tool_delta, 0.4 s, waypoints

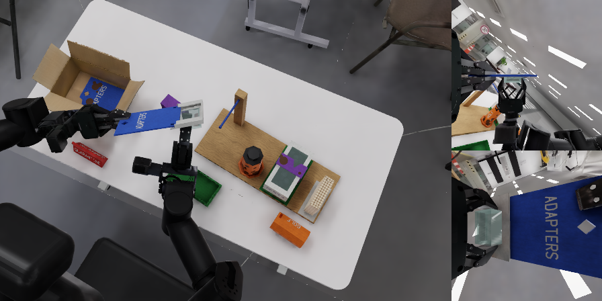R -100 1034 411, 17 -70 70, 6 -70 -71, 68. L -264 1056 428, 98 -19 1, 15 71 -68, 4. Camera 1340, 0 95 31, 100 0 0

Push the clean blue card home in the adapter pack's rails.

R500500500500500500460 L495503531502498500496
